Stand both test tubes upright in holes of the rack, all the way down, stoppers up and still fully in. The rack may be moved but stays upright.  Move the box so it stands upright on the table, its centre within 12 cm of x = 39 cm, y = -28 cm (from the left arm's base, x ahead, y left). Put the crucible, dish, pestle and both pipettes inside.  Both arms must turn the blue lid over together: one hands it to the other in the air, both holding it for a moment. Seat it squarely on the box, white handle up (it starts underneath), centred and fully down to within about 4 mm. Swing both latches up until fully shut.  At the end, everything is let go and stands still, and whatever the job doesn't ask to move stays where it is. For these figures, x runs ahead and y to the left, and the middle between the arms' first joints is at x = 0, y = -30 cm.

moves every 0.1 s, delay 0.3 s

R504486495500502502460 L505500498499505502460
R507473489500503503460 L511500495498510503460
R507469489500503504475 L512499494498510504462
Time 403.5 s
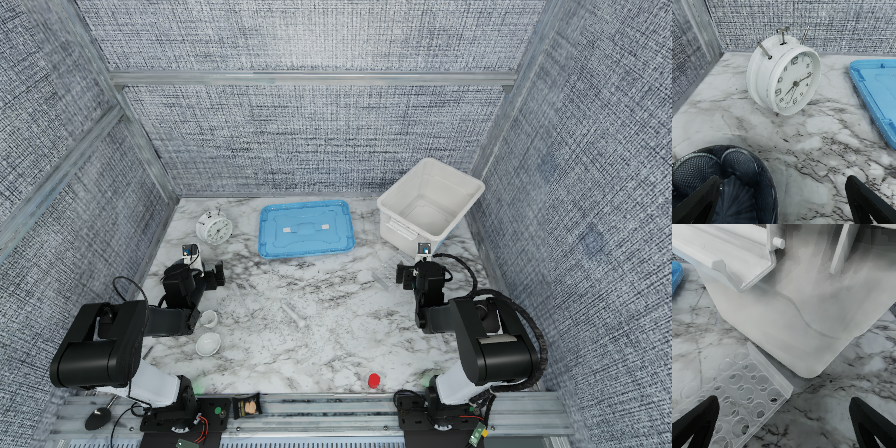C550 R563702381511544589599493491093 L402700381488539591599505511093

R510466488500504505500 L514497493499513504483
R511471487497505506500 L516494493500515505491
R512464486496506507500 L518494492499517506500
R508471491498504506500 L514494494500513505500
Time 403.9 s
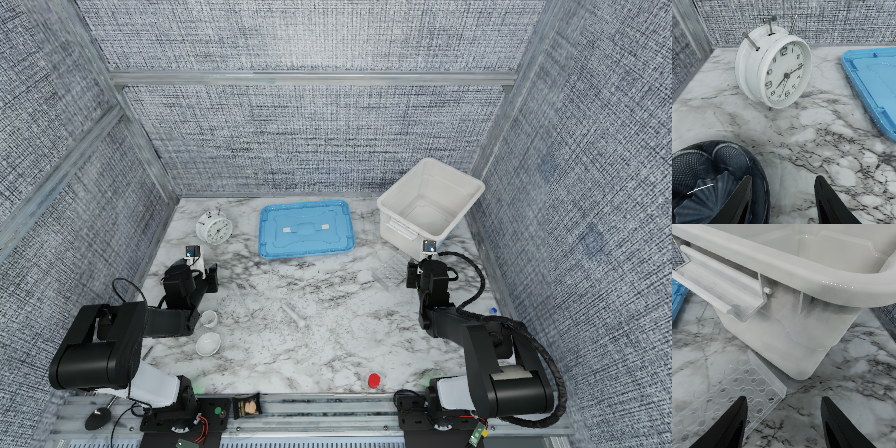C550 R565694378512542590599494490052 L405701380492542590600507505043

R510471493497505506500 L514495494500513505500
R513474493495506507500 L515497492499514505500
R516463493495508507500 L518497491498517505500
R512466496499506506500 L513495493499513504500
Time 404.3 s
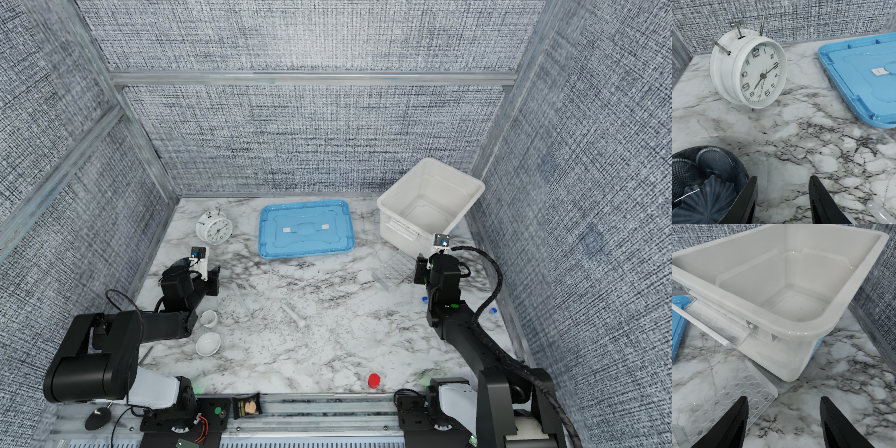C550 R568683375514543589599499485051 L409701378502543590599511492038

R514470502497508506500 L514495493499514504500
R519477507494510506500 L516495493499515505500
R525469513494513507500 L518493493500517505500
R528469522495515506500 L519491493500518506500
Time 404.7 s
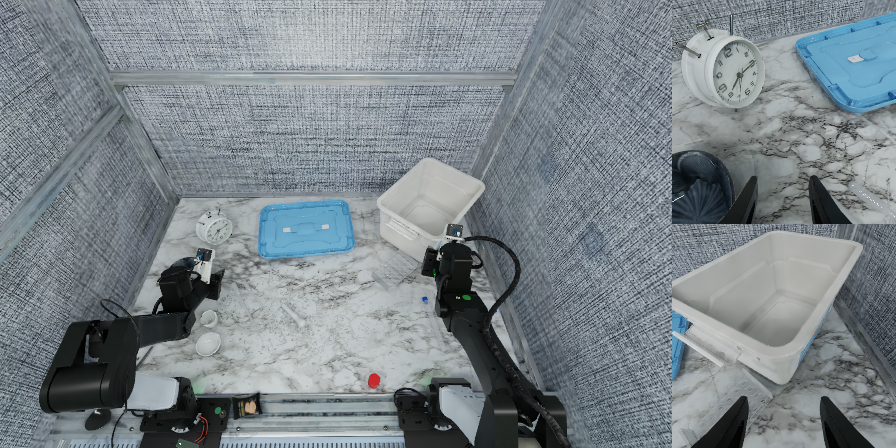C550 R571674374517545588598503479051 L412701376511546588597514481038

R529478526494516505500 L520490494501519506500
R530487529493516504500 L520489495501519506500
R523493518495512503500 L516489498502515504500
R523491520496513502500 L516489497501515504500
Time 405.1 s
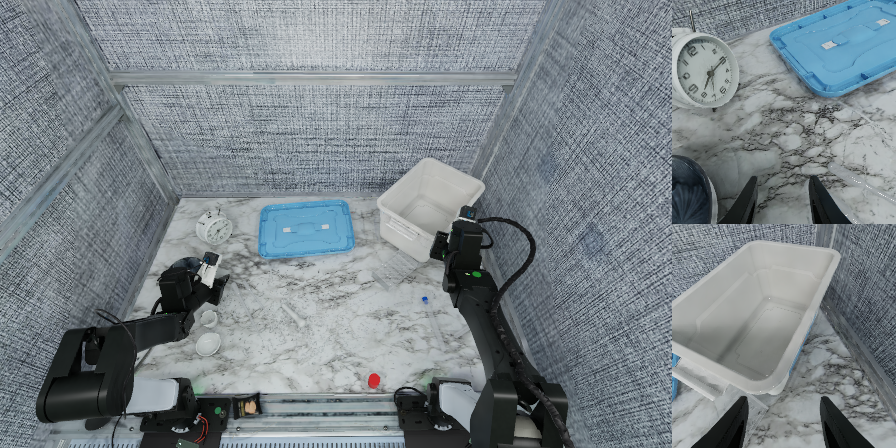C550 R578665380524551583595507468051 L417702372521550584592518466038

R524491525496513501500 L518489496501516504500
R528489535496515501500 L520487495501518504500
R523492524497512501500 L516488497502515503500
R523493522497513501500 L517489496501515503500
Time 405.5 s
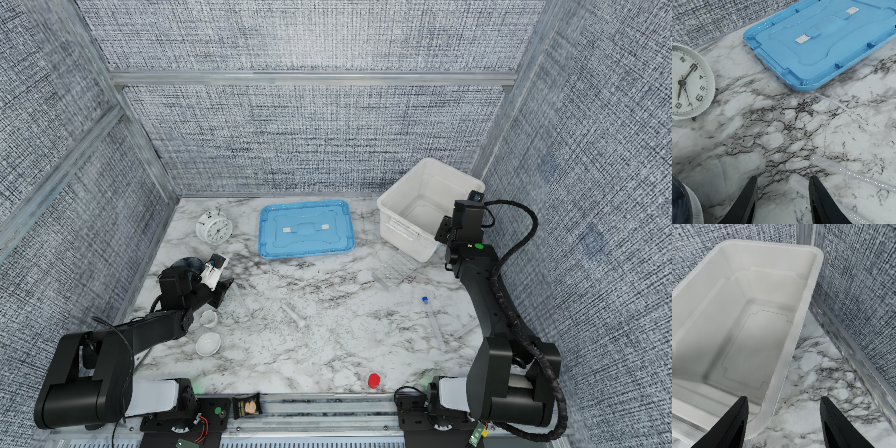C550 R584665386530558576591508459051 L421703370529553580587520455038

R525492524496514501500 L519490494501516504500
R529491534496515500500 L521489494501519504500
R524495522496512500500 L518488495501515503500
R522505518495512500500 L519489494501517503500
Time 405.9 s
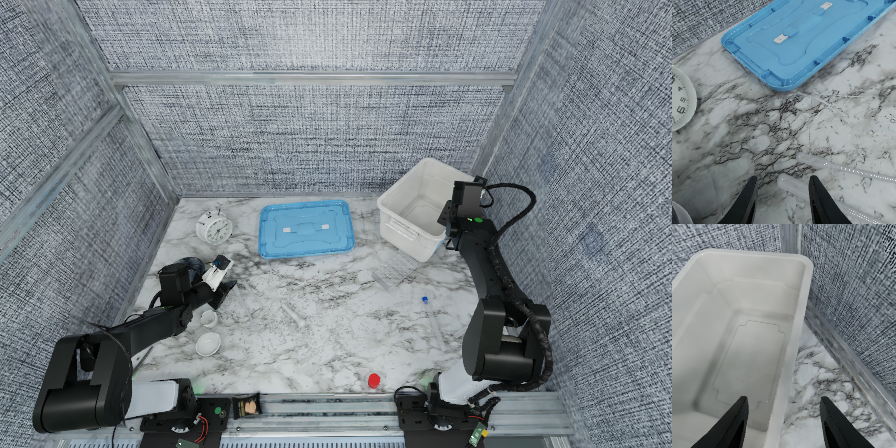C550 R590663398537562569586506449051 L424702369537556574579523443038

R523510518495513500500 L523490491500519504500
R523509522496513500500 L522490492500519504500
R519516513497510500500 L525490490499522504500
R514520502498508499500 L527493487498524505500
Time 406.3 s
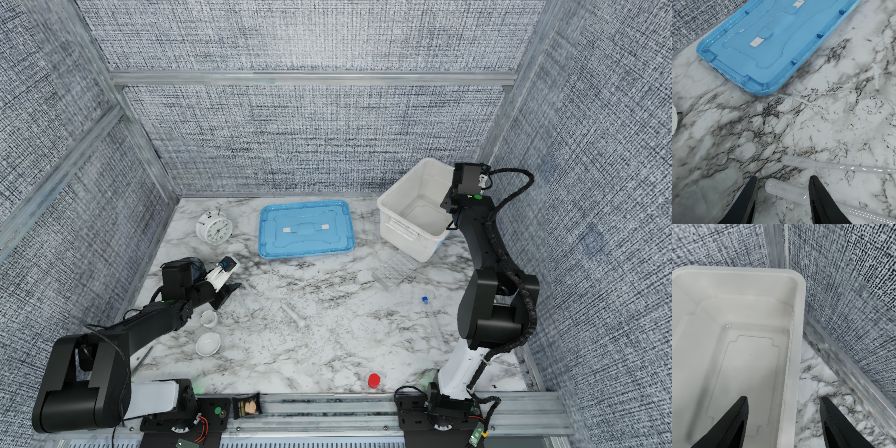C550 R595664408542565563581505441051 L428702367544559568570525433038

R510511498500506499500 L531495484497527506500
R509506499501505499500 L532498481495528506500
R508500501502504499500 L531499479494528506500
R508499501502504498500 L530499478494528506500
